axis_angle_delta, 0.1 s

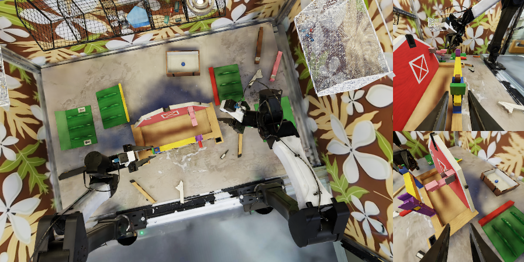R 342 -188 155, 38 74 -56, 85 -51 -10, 31. L 263 97 140, 7 -100 -5, -100 -7 2, 34. Camera 248 -70 867, 8 -2 -100, -21 -98 0

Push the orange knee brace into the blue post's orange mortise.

right position: 0.0 0.0 0.0
left position: 0.1 0.0 0.8; rotation: -0.20 -0.96 -0.21 2.7; gripper: 3.4
